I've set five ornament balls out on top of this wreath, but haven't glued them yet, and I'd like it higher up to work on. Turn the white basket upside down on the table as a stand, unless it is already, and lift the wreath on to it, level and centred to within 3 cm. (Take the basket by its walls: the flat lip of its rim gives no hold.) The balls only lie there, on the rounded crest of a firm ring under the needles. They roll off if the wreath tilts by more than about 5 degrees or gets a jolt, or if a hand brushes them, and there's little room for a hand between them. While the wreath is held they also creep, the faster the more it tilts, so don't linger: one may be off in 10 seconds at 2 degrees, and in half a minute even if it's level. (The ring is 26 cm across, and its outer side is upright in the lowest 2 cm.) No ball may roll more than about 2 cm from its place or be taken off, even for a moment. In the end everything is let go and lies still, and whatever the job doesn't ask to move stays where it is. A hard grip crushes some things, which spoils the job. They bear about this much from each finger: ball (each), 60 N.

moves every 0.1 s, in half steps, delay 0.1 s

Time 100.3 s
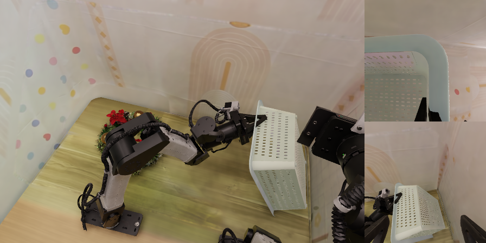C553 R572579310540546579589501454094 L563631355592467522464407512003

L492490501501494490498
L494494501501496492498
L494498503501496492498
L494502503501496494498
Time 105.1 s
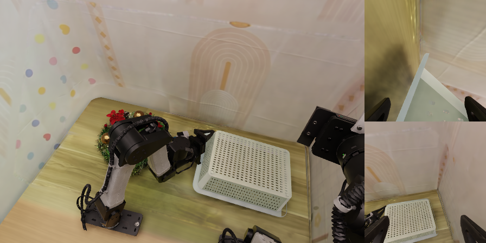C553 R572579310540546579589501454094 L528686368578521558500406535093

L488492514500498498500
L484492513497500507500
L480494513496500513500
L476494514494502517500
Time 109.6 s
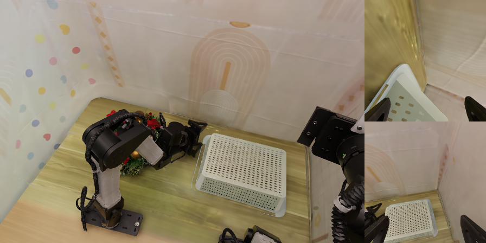C553 R572579310540546579589501454094 L520684375574535557514409539093

L493512505501504506500
L494514503501504506500
L496514501501504506500
L496514499501502506500
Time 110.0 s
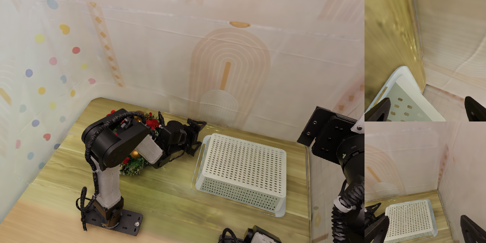C553 R572579310540546579589501454094 L520684376575535557513409539093

L496516501499502506500
L496516501499502508500
L496516501499502506500
L496518499497502507500
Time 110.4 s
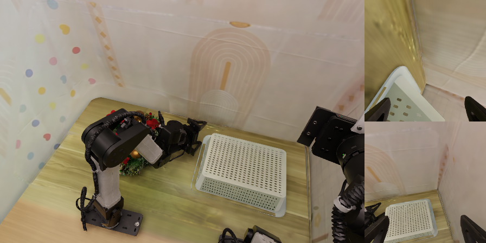C553 R572579310540546579589501454094 L520683376575534557514408537093

L495518497497500505500
L497518496495500505500
L497518496495500505500
L497516496495500505500
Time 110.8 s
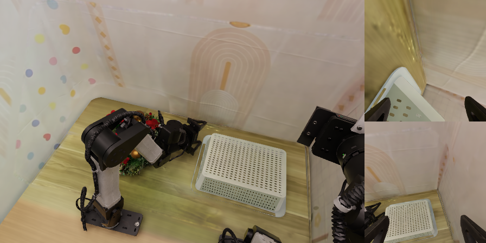C553 R572579310540546579589501454094 L519684376575535557515408537093

L497512496
L500510498
L500506500
L500504500
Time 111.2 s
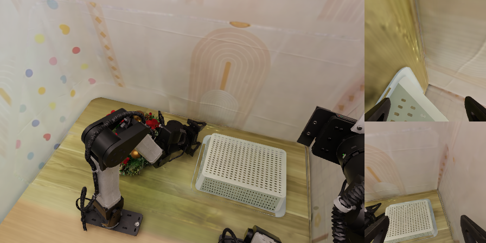C553 R572579310540546579589501454094 L519685376574537556516409538093

hold
hold
hold
hold
hold
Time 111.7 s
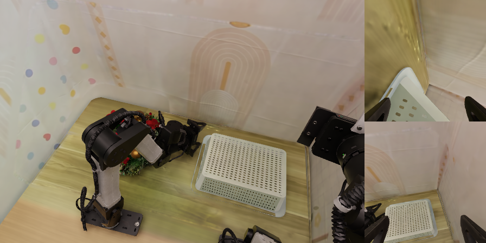C553 R572579310540546579589501454094 L519685376574537556516409539093

hold
L505482503503500506500
L509466509504500512500
L510432515507500523500
L509394519513500532500
L495378519516502542500
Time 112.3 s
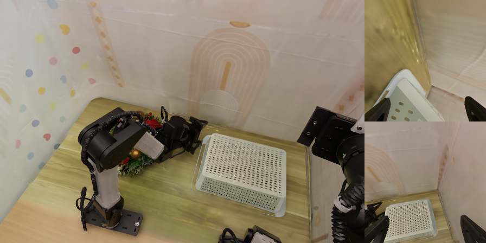C553 R572579310540546579589501454094 L521682379572542555523410538093

L481396509514504553500
L459436498507504562500
L444462492502504568500
L428472491500508569500
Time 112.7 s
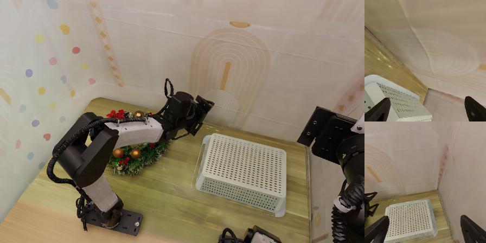C553 R572579310540546579589501454094 L522661384566549558540413528093

L418466492502510566500
L408464493503512564500
L398466495503512562500
L392472492501516561500
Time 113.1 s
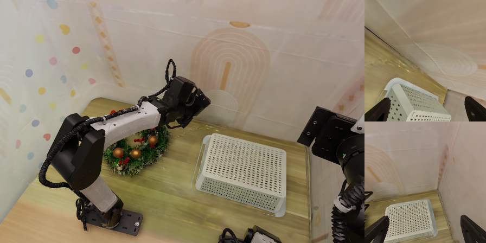C553 R572579310540546579589501454094 L514656385553566554565428523093

L387476490499518561500
L385478487498522557500
L386480485496524555500
L414488478496520543500
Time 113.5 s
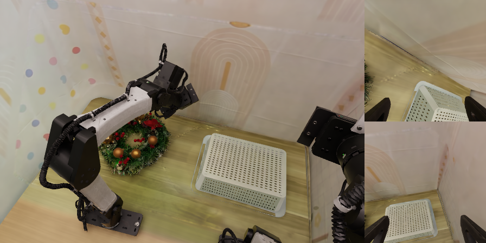C553 R572579310540546579589501454094 L499652387539578549583448517093

L416492476494522539500
L412498477490524540500
L418494482493520533500
L416498482489524532500
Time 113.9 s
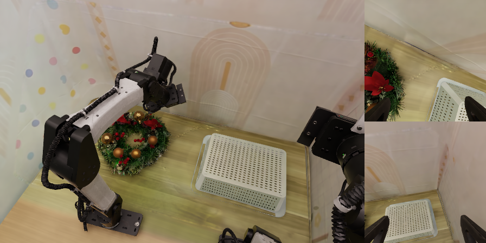C553 R572579310540546579589501454094 L486651387528585544593464510093

L416508476485528533500
L426508477484526529500
L423516475480528527500
L423522473476534526500
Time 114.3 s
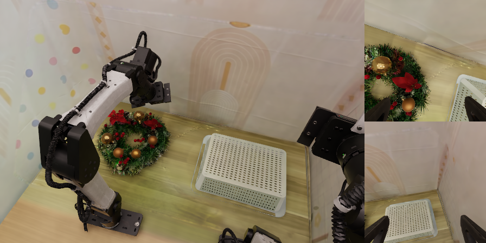C553 R572579310540546579589501454094 L473650387520590538597478502093

L431520474477530522500
L427522472475532520500
L429522470472536518500
L437520471474534514500
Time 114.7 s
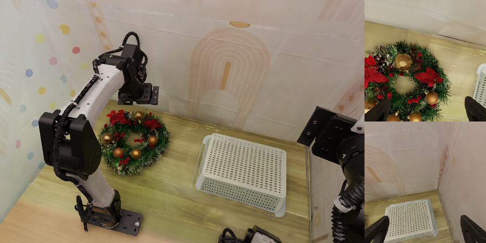C553 R572579310540546579589501454094 L461653387514595528599488491093

L433526472473536512500
L431530470471540508500
L439526473473536506500
L438532475472536502500
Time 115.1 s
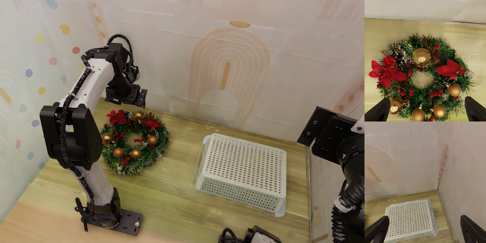C553 R572579310540546579589501454094 L449656388511598517597493477093

L440536475470538500500
L444534476471536498500
L448536477473534496500
L462534475475532494500
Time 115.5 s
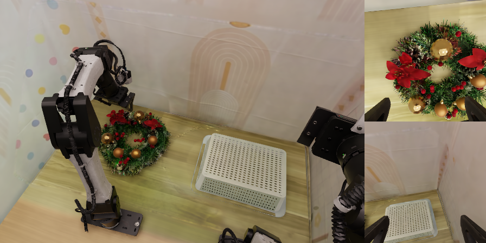C553 R572579310540546579589501454094 L437662389511599506593492464093

L470530476476528491500
L476526477478524491500
L484520474480520491500
L494512473483514492500
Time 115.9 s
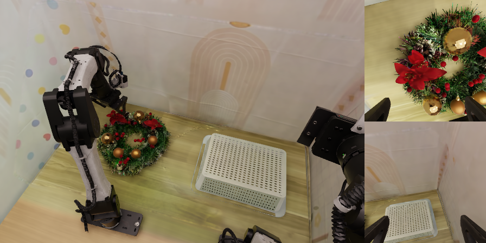C553 R572579310540546579589501454094 L430667390512599498588488454093

L498510472483510492500
L500510472485508492500
L498512474483506492500
L496514472483506492500
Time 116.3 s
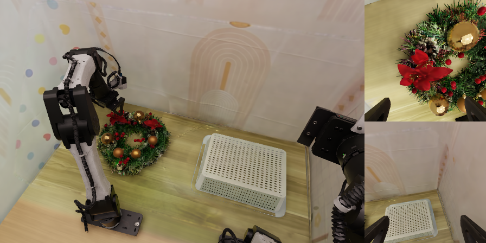C553 R572579310540546579589501454094 L428668391513599496585487449093

L496514474483506492500
L498514472483506492500
L502508471485504492500
L506504471485502492500
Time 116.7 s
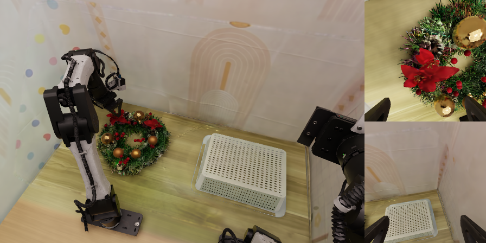C553 R572579310540546579589501454094 L426671391513599494583486447093

L510502470485500492500
L512502470485500492500
L512502470485500494500
L512502470485500494500
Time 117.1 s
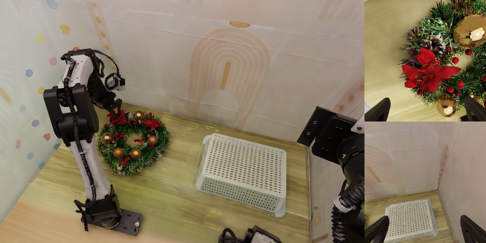C553 R572579310540546579589501454094 L425671391513599493583485446093

L510502472487498494500
L507500479489498496500
L504500485493500497500
L501502492
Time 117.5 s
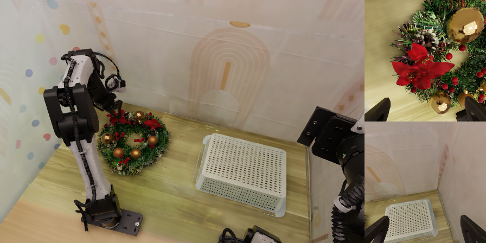C553 R572579310540546579589501454094 L426671388516598488582481447093

hold
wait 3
L500514498498500500500
L499528496494498499500
L499556494490498498500
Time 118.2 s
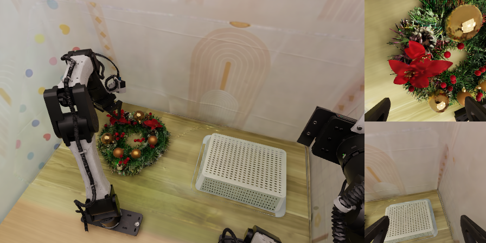C553 R572579310540546579589501454094 L427671388516598487582479447093

L499580490486498498500
L499568496490498499500
L499562504
L498554510
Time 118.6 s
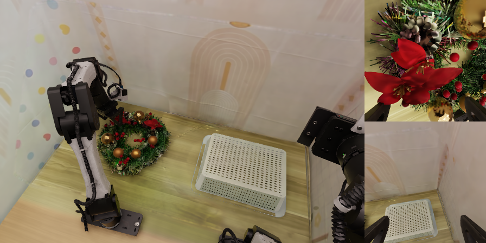C553 R572579310540546579589501454094 L427680385518596479582473450093

L498548510
L498546510504498501493
L496544513504498501493
L497542509
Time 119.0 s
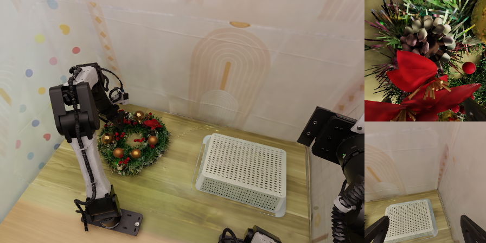C553 R572579310540546579589501454094 L427686385518596479582473449089

L499536506
L499532506
L499528506
L499530504
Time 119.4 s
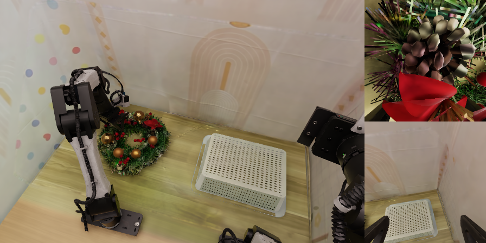C553 R572579310540546579589501454094 L427690386518596479582474450087

L498532502
L498528502
L499522504502498502490
L501516504502498502490
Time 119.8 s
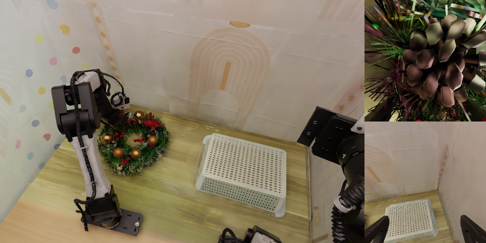C553 R572579310540546579589501454094 L426693386518596479582474450085

L500514502502498502488
L500514500502498502492
L500514500502498502490
L502510500500500502493
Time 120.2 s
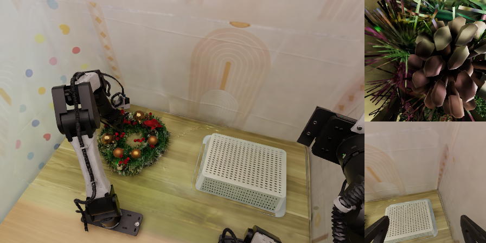C553 R572579310540546579589501454094 L426694386518596481582475449069

L502504498500500500491
L504502497498500500494
L502500498498500500491
L502500498498500500493
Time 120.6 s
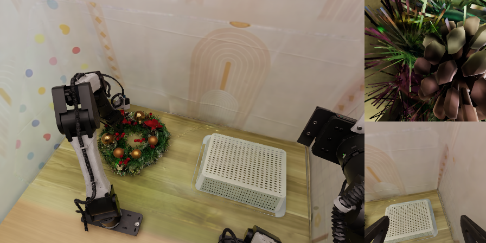C553 R572579310540546579589501454094 L426695386518597481582475449059

L500500498498500500484
L500500498498500500485
L500500498498500500485
hold
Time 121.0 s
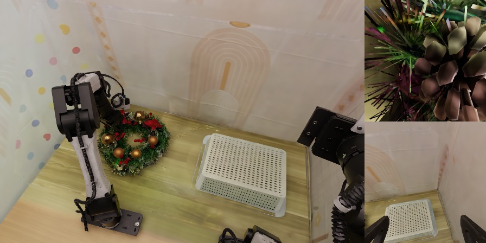C553 R572579310540546579589501454094 L426695386518597481582475449057

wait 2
L501498496
L501498496
L503494493498498498490
L505492491
L508486489495498497490
L510482486495498495490
L510474484495496495490
L513466482495496495490
L519458479495496495490
L521448477495494497490
L528434472495490495490
L534422471497490494490
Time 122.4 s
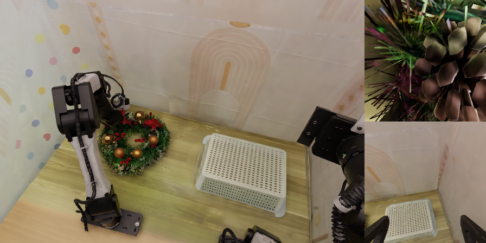C553 R572579310540546579589501454094 L427694385519596480584474452057

L544410469501488494490
L550402468505484493490
L557400463507480493490
L565404458505476491490
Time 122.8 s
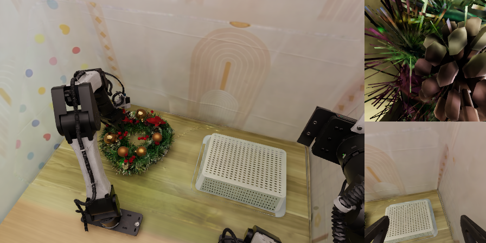C553 R572579310540546579589501454094 L430688382519596479587474458057

L572410455502474490490
L576412454504472489490
L578416454504470487490
L578416452506470487490
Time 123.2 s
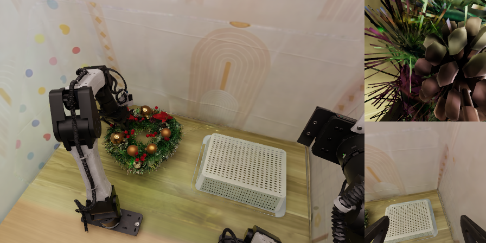C553 R572579310540546579589501454094 L438680377520596481591475468057

L578420454506470487490
L576422456506470487490
L575428459506470487490
L571432461506472487490
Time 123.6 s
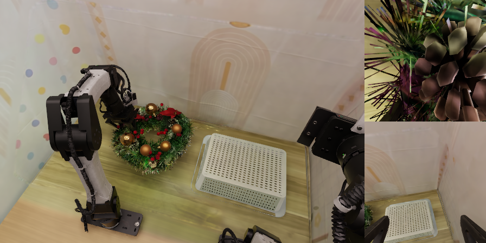C553 R572579310540546579589501454094 L447673371522596484595475480057

L554444470508478489490
L549446475508482489490
L545450477510484488490
L543452479510486488490
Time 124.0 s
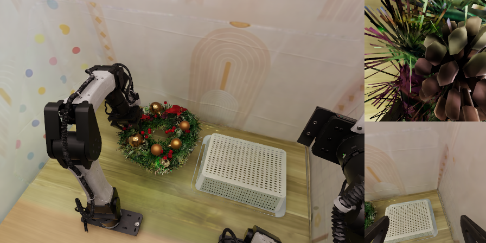C553 R572579310540546579589501454094 L453669367523596485596476489057

L542452482512488488490
L538452484512490486490
L536454487512490486490
L535456489512492486490
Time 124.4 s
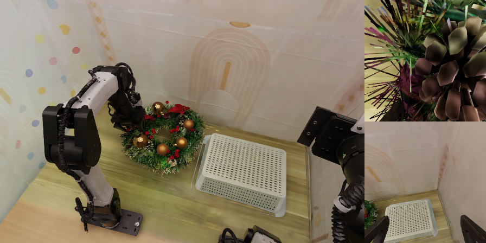C553 R572579310540546579589501454094 L456668365523596487597476495057

L534456487512494488490
L534456487512494488490
L530458487512496488490
L527462490513498490490
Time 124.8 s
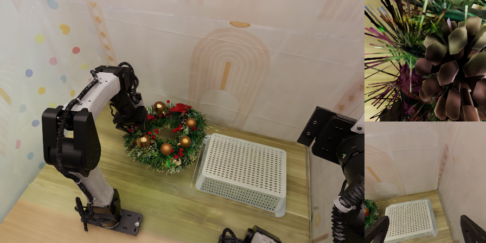C553 R572579310540546579589501454094 L459666364523597487597477498057

L523464491513498492490
L521466493513500492490
L519464493515500492490
L516464496515500492490
